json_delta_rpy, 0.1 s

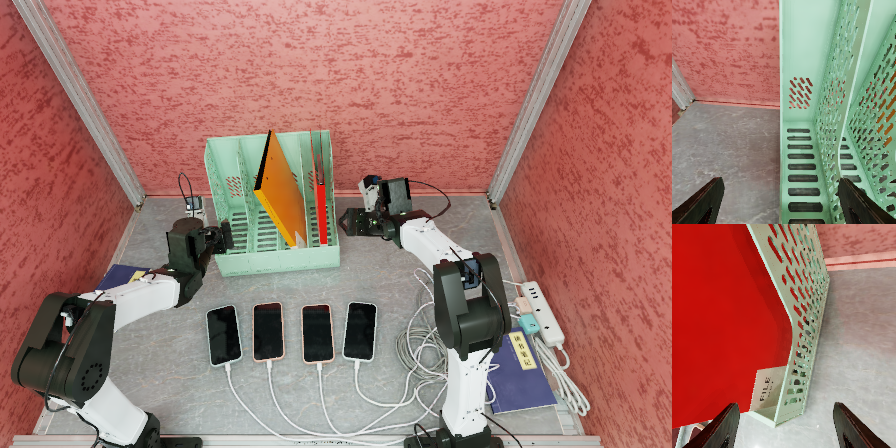R 502 -111 152, 55 55 -63, 34 -84 -43, 65. L 475 246 178, 94 9 -33, 10 -100 0, 83. Camera -148 -74 908, 65 1 -76, 0 -100 -1

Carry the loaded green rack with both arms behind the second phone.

{"right": {"position": {"x": 0.2, "y": 0.4, "z": 0.5}}, "left": {"position": {"x": 0.5, "y": -0.2, "z": 0.1}, "grip": 0.90}}
